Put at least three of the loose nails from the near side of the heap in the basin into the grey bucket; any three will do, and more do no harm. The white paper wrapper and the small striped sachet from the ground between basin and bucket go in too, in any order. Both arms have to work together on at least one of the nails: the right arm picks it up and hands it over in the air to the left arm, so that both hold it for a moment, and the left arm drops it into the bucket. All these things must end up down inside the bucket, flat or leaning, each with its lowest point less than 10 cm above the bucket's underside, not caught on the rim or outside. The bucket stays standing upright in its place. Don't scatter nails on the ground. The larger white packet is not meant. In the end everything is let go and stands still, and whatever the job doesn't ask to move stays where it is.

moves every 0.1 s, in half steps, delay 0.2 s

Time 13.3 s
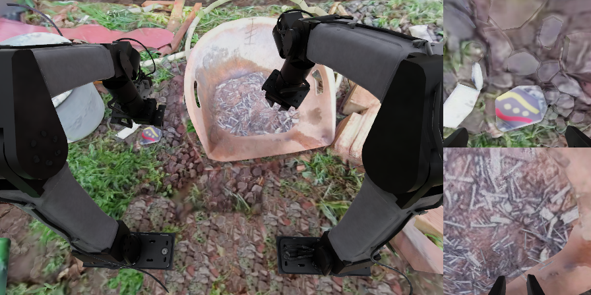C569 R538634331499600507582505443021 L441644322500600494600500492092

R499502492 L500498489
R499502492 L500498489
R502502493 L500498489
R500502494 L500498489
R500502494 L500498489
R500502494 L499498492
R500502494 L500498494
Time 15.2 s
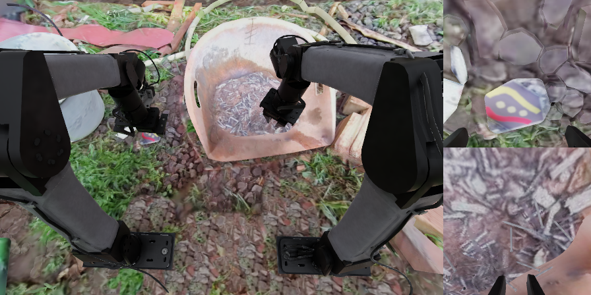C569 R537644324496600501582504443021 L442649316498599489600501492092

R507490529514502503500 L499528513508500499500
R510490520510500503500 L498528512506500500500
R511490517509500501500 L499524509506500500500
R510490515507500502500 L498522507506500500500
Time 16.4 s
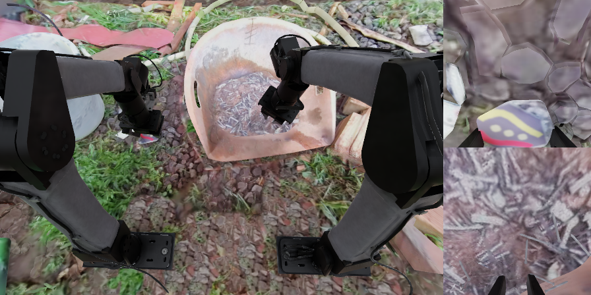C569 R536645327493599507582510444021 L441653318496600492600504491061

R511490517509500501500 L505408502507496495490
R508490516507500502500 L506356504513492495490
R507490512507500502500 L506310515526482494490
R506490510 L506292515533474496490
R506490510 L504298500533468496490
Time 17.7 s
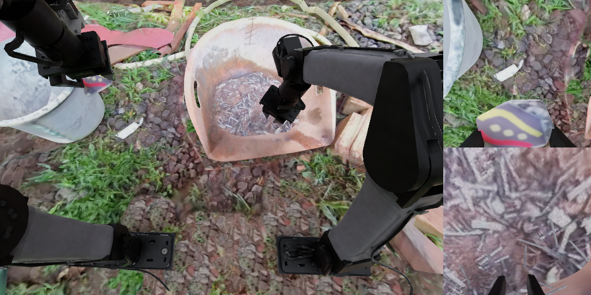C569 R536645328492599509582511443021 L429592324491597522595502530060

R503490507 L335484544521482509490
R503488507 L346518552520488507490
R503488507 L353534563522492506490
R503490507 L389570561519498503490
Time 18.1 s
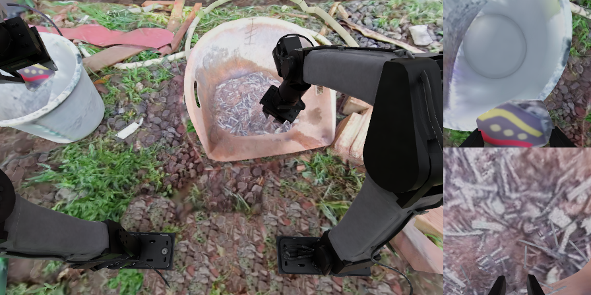C569 R536645328492599509582511443021 L402589324483596524587503550061

R503488507 L417598561513502501490
R503488507 L453628555507508497490
R503488507 L472648548504508494490
R503488507 L478654543502508493490
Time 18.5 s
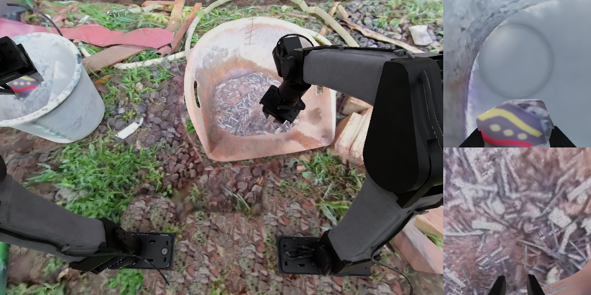C569 R536645328492599509582511443021 L386600327482596521583503556060

R503488507 L478650541504506494490
R503490507 L476626542507506495490
R502490506 L479608539509506496490
R502490506 L480574536512506497490
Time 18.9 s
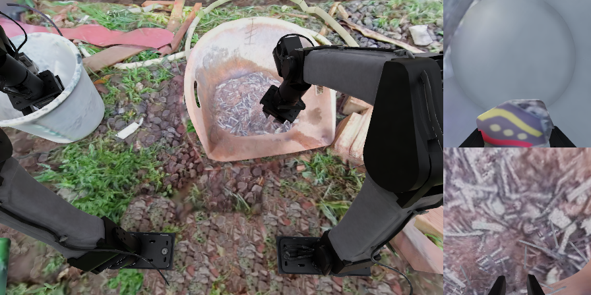C569 R537645328492599509582512443021 L385630329489599510584503555060

R500490504 L483552533513506499490
R500490504 L485526527513504501490
R500490504 L487514522513504501490
R500490504 L490506519513504499490
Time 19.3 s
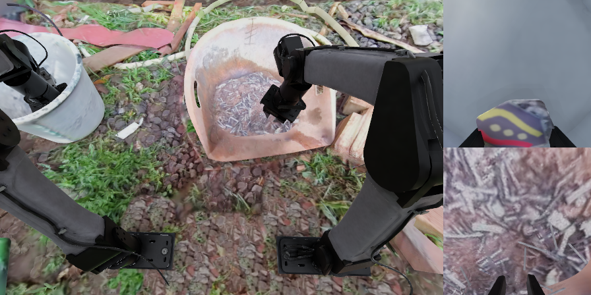C569 R537645329492599509582512444021 L384642331491599508584503554060

R500490504 L491506516511504500490
R500490504 L493506514510504498490
R500490504 L493506514510504498490
R499492503 L493506514510504498490
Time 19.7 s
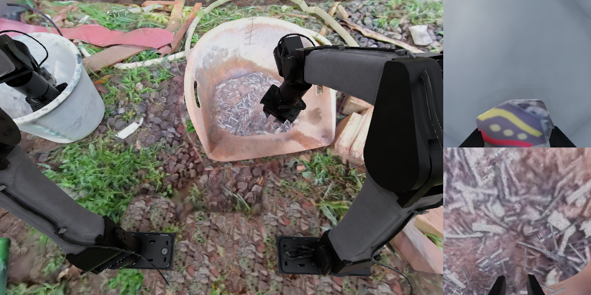C569 R537645329492599510582512444021 L384643332491599509584503554060

R501494502 L493506514510504498490
L493506514510504498490
L494506511508504499490
L495506509506502500490
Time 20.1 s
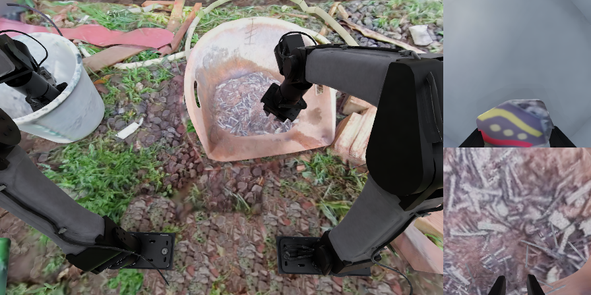C569 R537644329492599511582513444021 L384643332491599511584502554060

L498504505
L500504504
L501504502
hold
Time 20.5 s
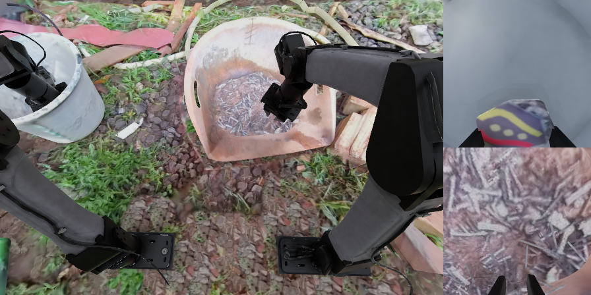C569 R537644329492599511582513444021 L383643333491599513584500554060

hold
hold
R503512497496500500500 L501502502500502500517
R507522495493502498500 L500502500500502500517
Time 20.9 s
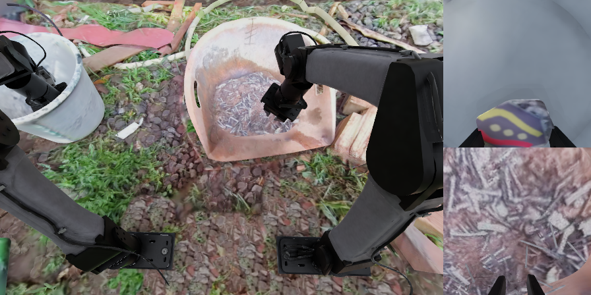C569 R537644329492599511582513444021 L383643333491599514584500554060

R506528493491502499500 L500470500504502500515
R504534490488500498500 L502440499508500503500
R502538488488500498500 L501382497514500507500
R502542488487500499500 L500326496520500512500
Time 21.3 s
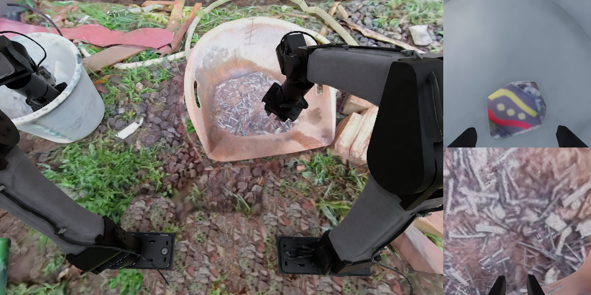C569 R538644329492599511581513443021 L383643333491599514585500553076

R501542487486500497500 L501276497526500516500
R502542488488500498500 L498250501532500520500
R501534491490500497500 L515256494526504518500
R501532491490500497500 L535276480520508513500
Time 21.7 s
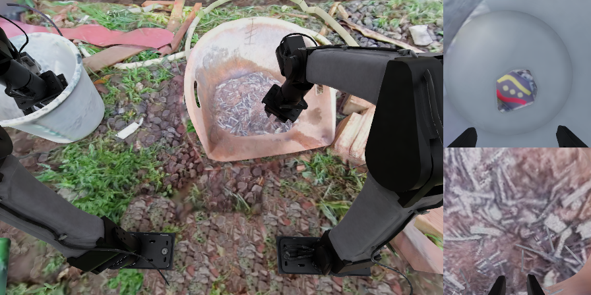C569 R538645329492599509581512443021 L383626334488597520585500553076

R501532491490500497500 L585322464506524509500
R501532491490500497500 L628358454494538507500
R501532491490500497500 L671406447483556507476
R501532491490500497500 L687436445477566507476
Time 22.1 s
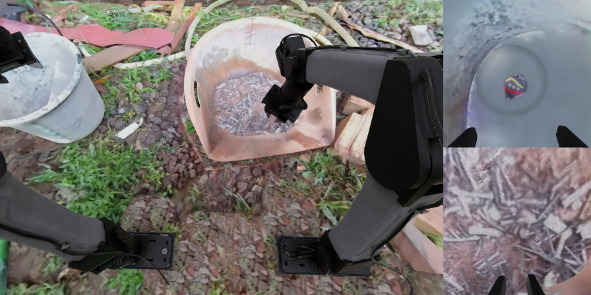C569 R538645329492599509581512443021 L383598335481593531586500551076

R501532491490500497500 L670470441473570508487
R502526493493500498500 L651500436468572511500
R499512498 L616534439464572512500
R500506500 L588552446465574514500
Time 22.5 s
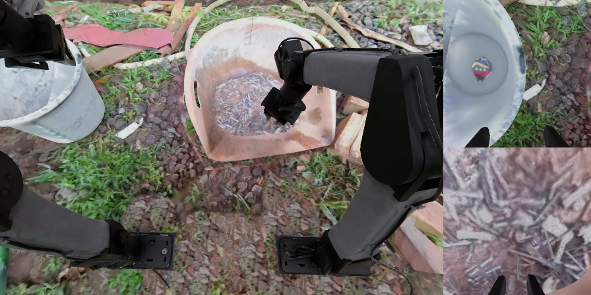C569 R538648328492599507581510443021 L412589332491596528598504519052

R499506498 L551570456465574514500
R499508498 L527586466465576516500
R499508498 L507608480464578517500
R500506500 L497630488461580520500
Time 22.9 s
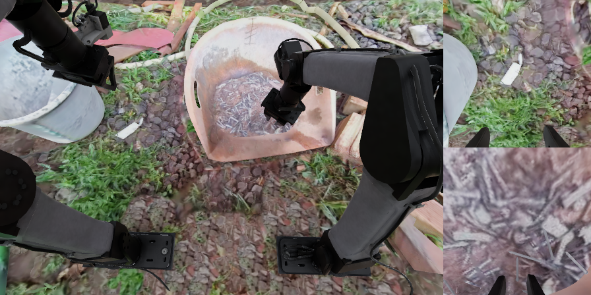C569 R538648328493600506581510443021 L431601325498600510597504475052

R500506500 L484642502469574519500
R500506500 L473646508476568520500
R499506498 L460626514490548517500
R500506500 L455608522499532513500
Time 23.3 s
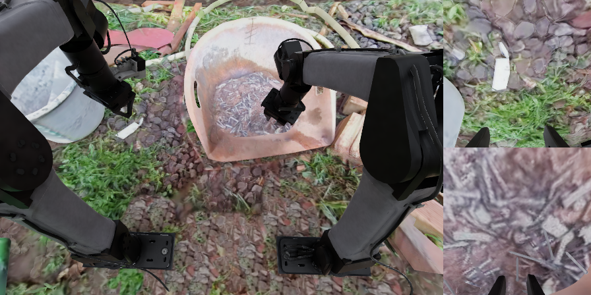C569 R538648328493600506581510443021 L432621322495599491584499445052

R500506500 L458572525504518511500
R499506498 L462546524506510510500
R500506500 L472520516504506509500
R500508500 L483506505501504508500
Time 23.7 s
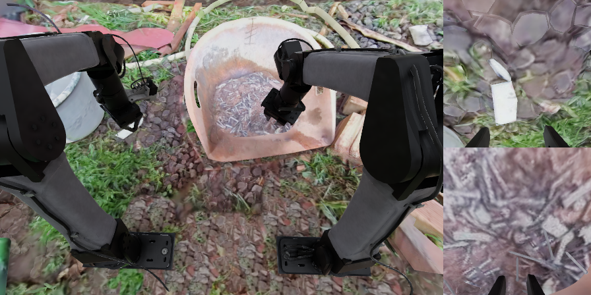C569 R538648328493600506581510443021 L428643323490599487571498430052

R500506500 L486498497498502507500
R499506498 L486498493497502508500
R499506498 L487498490497502508500
R500506500 L489496487495500509500
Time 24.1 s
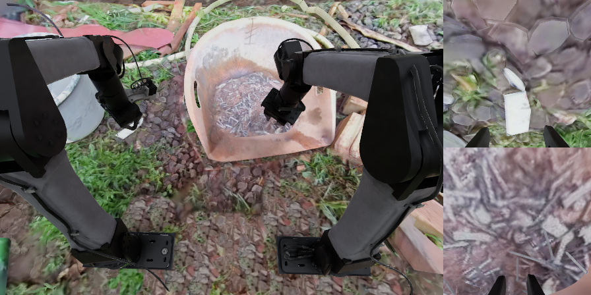C569 R538648328493600506581510443021 L427645325489599490570500429052

R499508498 L489496487494500507500
R499508498 L489494489494500507500
R499508498 L489494489494500507500
R500508500 L489494489494500507500
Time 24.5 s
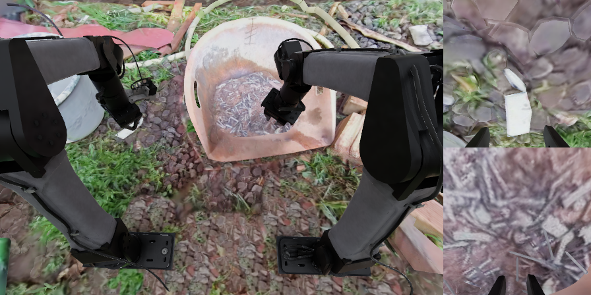C569 R538648328493600506581510443021 L426645325489599490570501428052

R500508500 L489494489496500506500
R499506498 L489494489494500507500
R499506498 L491494488496500506500
R499508498 L491494488496500506500
R499508498 L491494488496500506500
R499506498 L491494488495500504500
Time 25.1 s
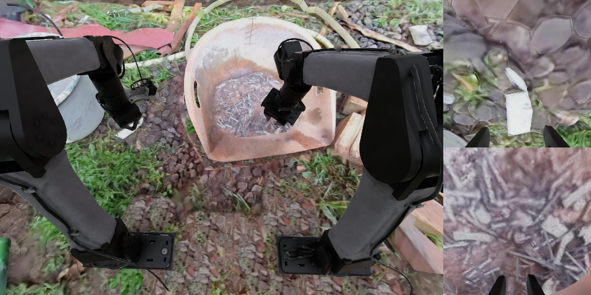C569 R538648328493600506581510443021 L426645325488599490570501428052

R499508498497500499479 L483504479495500504500
R499508498497500499479 L477514468495500504500
R498506501497500499494 L477524470495500504500
R498506501 L483524483
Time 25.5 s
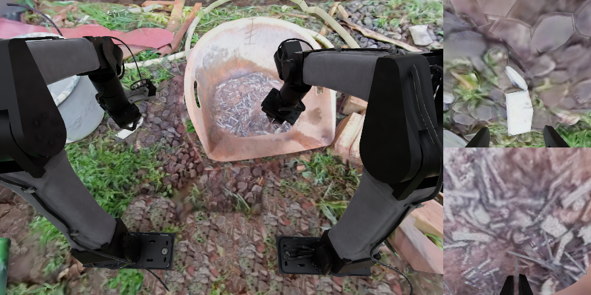C569 R538648328493600506581509443004 L425646324488599489570501428052

R498506501 L490520502502502506500
R499506503 L493524503
R499506503 L493526498
R499506503 L494524496
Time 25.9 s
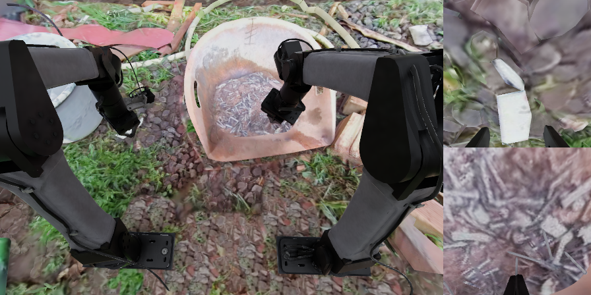C569 R538648328493600506581509443001 L424650322488599489570500429052

R499506503 L494518496
R499506503 L494522496
R499506503 L495520493
R498506501 L495520493
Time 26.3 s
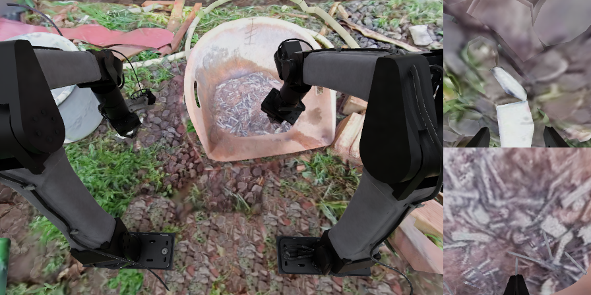C569 R538648328493600506581509443001 L424652322488599489570500429052

R500506500 L494520491497502503460
R500506500 L494520491497502503460
R500506500 L492520497498502507468
R500506500 L491520499500500506472
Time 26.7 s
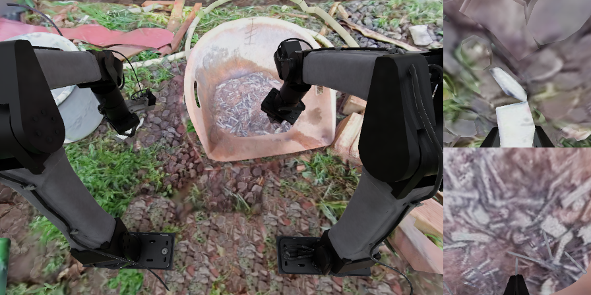C569 R538648328493600505581509443001 L424652321489599488570499428030

R500506500 L491520499500500506472
R500506500 L491520499500500506472
R501478497 L508498493500500506490
R503452497 L523476487500500506490
R503414492504498505500 L548430479502494506490
R501384480506494509500 L566386472505488502490
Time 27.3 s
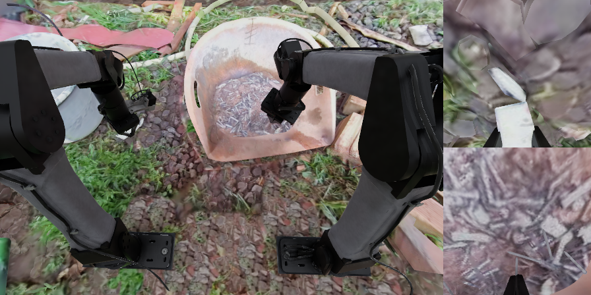C569 R538648328493600505581509443001 L424652321489599488570499428028

R490362459514482525500 L559334475514470499490
R479348448526474537500 L538304476523452493490
R466360432529464551500 L519294484530436488490
R455386413525458559500 L511296485533426485490
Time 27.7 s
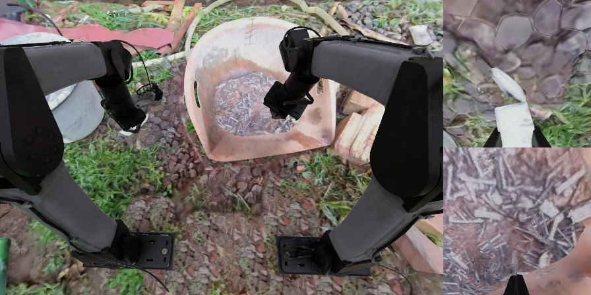C569 R538637327487599508583515446001 L432639320488599492572503431028

R446402407521452565500 L499310481533422485490
R440404408524450570500 L489320478533420485490
R436396409523450575500 L466338485533418485490
R433390408522448577500 L449352490533416487490
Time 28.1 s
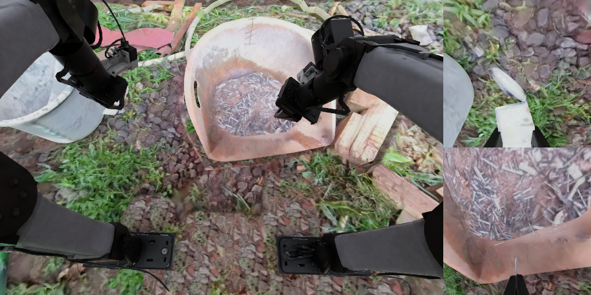C569 R533622317460590516582543463001 L432611322492599508590511458027

R424402423519452574500 L416380501533416487490
R416416434516454573500 L396400509534420489490
R411446464513464559500 L374432518532424489490
R412472494508474548500 L364458530530432490490
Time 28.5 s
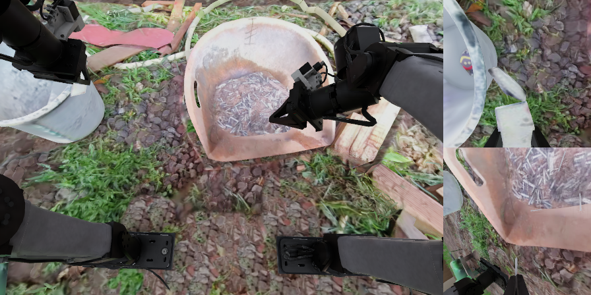C569 R526611309430571511569570485001 L420592324490597521599511499027

R423490507504482533500 L364500541526440490490
R439492514508488525500 L363522556527444492490
R462480508509496518500 L392556558521456494490
R477474503508498514500 L415578557517466495490
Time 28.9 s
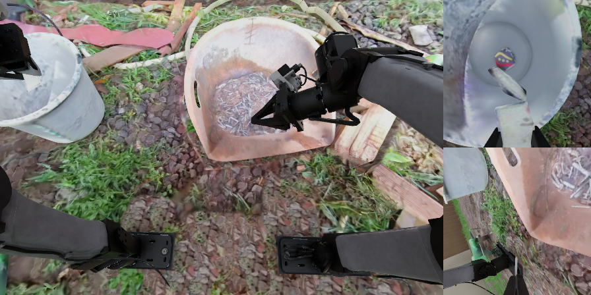C569 R515610308418557502557582493001 L397591325485596524593506536027

R483476496504498511500 L453608549510480494490
R485478489503496512500 L476634537503488492490
R485478489502496510500 L487644533498492490490
R485478489502496510500 L487640533497494493490
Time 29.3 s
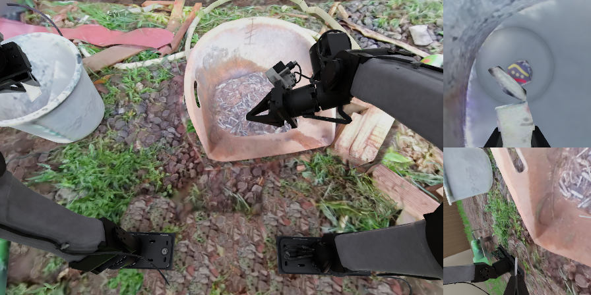C569 R513610310416555503555584495001 L384608329485597521586503550027

R485478489502496510500 L486616536500494496490
R485476489504496509500 L488598530502494495490
R487476488504496509500 L490564528506496498490
R485476489504496509500 L493540524506496500490
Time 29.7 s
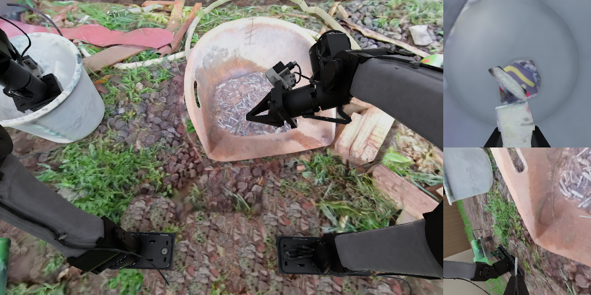C569 R513611310416555503554584495001 L384633330491599512586502551027

R485476489504496509500 L495516519506496500490
R485476489504496509500 L498504516506496500490
R487476488504496509500 L499500513506496500490
R487476488504496509500 L500498511506496500490
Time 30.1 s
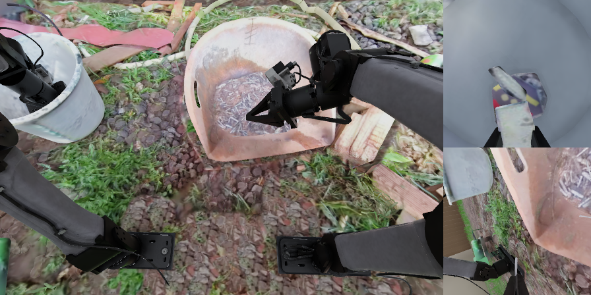C569 R513611310416555503554584495001 L383640332492599511586501551027

R487478490504498509500 L500498511506496500490
R489480489503498507500 L501498508504496499490
R490480491503498507500 L501498508504496499490
R491480488503498507500 L503498507504496499490
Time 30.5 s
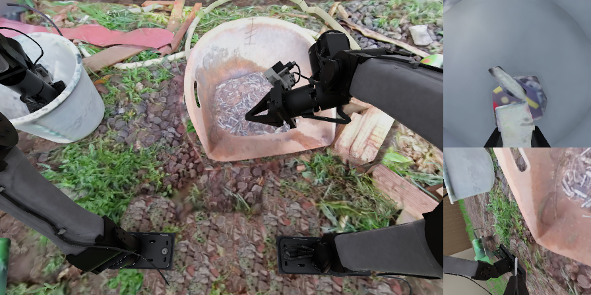C569 R513610310416554503554584495001 L383641332491599512586501551027

R491482488503498507500 L503498507504496499490
R491482488503498507500 L503498507504496499490
R491482488502498506500 L503498507504496499490
R491482488502498506500 L501498508504496499490
R491482488502498506500 L503498507504496499490
R491482488502498506500 L500498506
R491482488502498506500 L502498506
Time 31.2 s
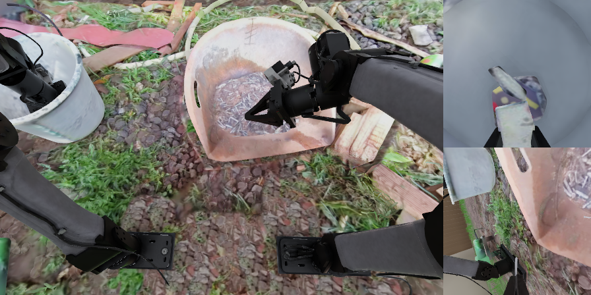C569 R512610310415553503553585495001 L383641333491599512586501551027

R491482488502498506500 L502498506
R494484490502498506500 L502498506
R496484491 L502498506
R498486494 L502498506
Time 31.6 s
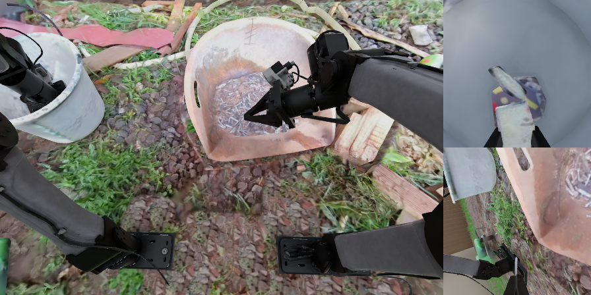C569 R512610310415552502552585495001 L383641333491599513585501552027

R499488496 L502498506
R499490496 L501498504
R500490496
R500490496
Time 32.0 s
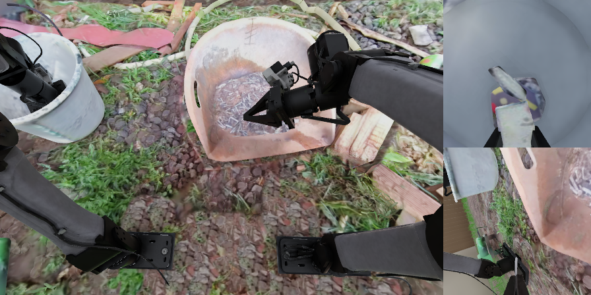C569 R511609309414551502551586495001 L383641333491599513585500553027

R500490496
R500490496
R500490496
R500492496
R499496498
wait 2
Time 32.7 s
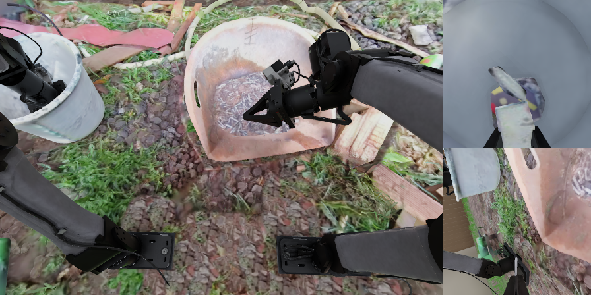C569 R511608309414551503551586497001 L383641333492599513585500553027

hold
L498498501500500500517
L498498501500500500517
L499498503500500500515
L501498502
hold
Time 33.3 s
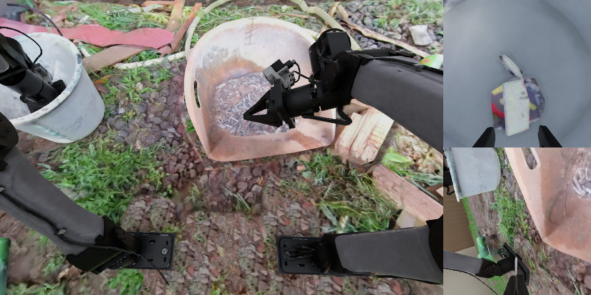C569 R511608309414551503551586497001 L383641333492599513585500553042

hold
L500470500505500502500
L500440500509500505500
L501386497514500509500
L503332497520500513500
L502286495526500516500
L500266496529500519500
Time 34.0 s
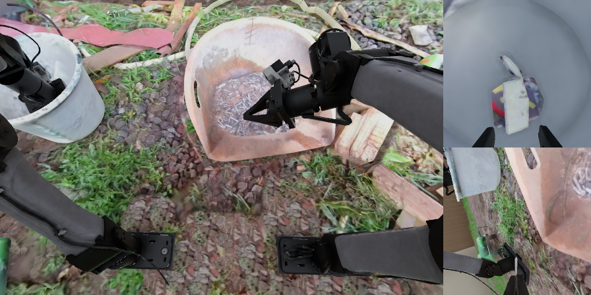C569 R511608309414551503551586497001 L383637333491598515585500553043

L521280487525502514500
L544304476519504505500
L591350468512512491500
L630384465505518481500
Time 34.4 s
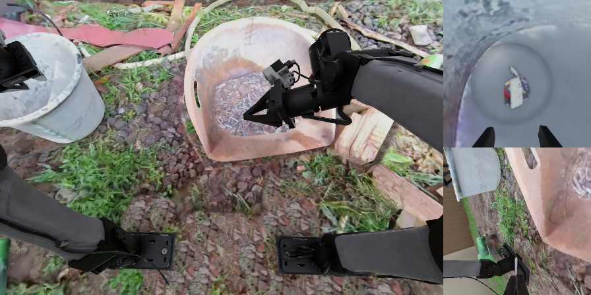C569 R511608309414551503551586497001 L382605336482594530585499553043

L671428464501524470483
L688452464499526464483
L690470459500528457491
L690486453498530451500
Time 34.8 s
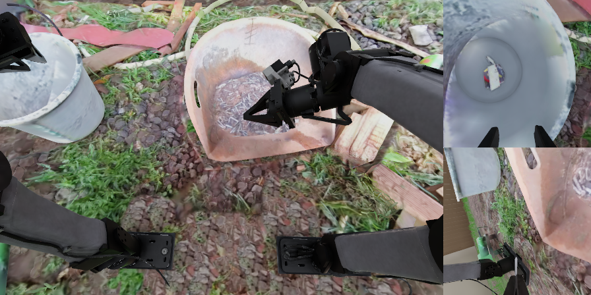C569 R511608309414551503551586497001 L400591335493594535589490544031

L687496450496532448500
L685496452498534445500
L687498452498536441500
L687494450499538438500
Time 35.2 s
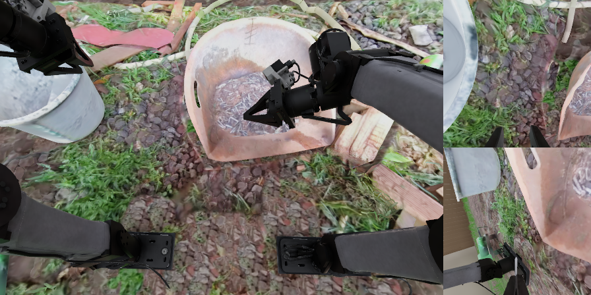C569 R511608309414551503551586497001 L429592331520593531591471529026

L685492452499540434500
L683490457502540430500
L684488459502540428500
L682486460499538427500
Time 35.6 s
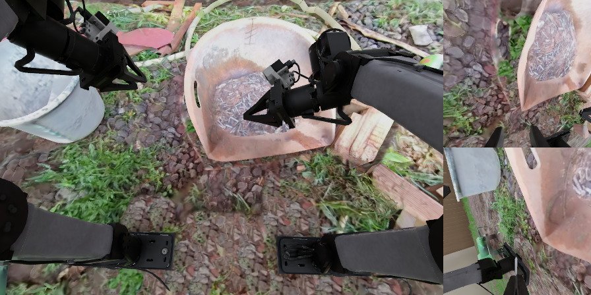C569 R511608309414551503551586497001 L454596324548586519585449517026

L676488467499532434500
L670500473498526441500
L645512486499516455500
L621518497500508468500
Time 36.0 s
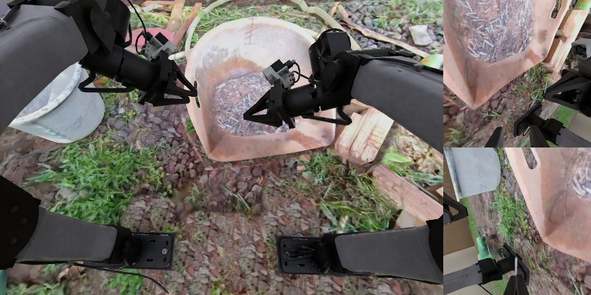C569 R511608309414551503551586497001 L482599317574567503567426504026

L584512510502502478500
L560508515504498483500
L532498515504498488500
L518496508503498492500
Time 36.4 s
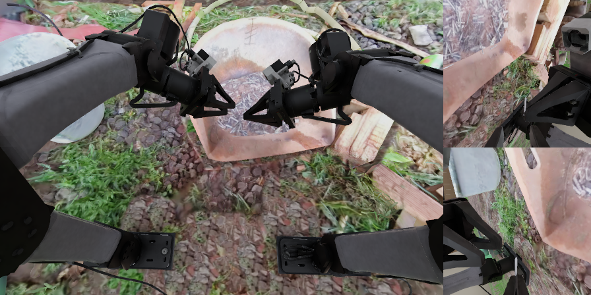C569 R511608309414551503551586497001 L503605313583555494555417502026

L510494504503500492500
L508496499502502495500
L505496496
L504498494
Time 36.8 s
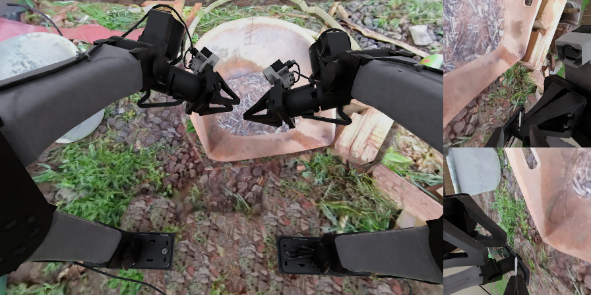C569 R511608309414551503551586497001 L506605315585553497553415502026

L504498494
L504498494
L504498494
L504498494
L504498494
L504498494
L503496497
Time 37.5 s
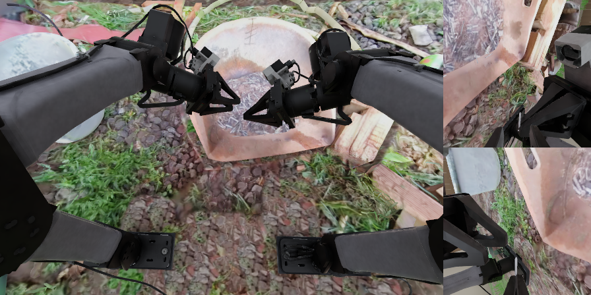C569 R511608309414551503551586497001 L506605316585552497552415502026

hold
hold
hold
L514504503
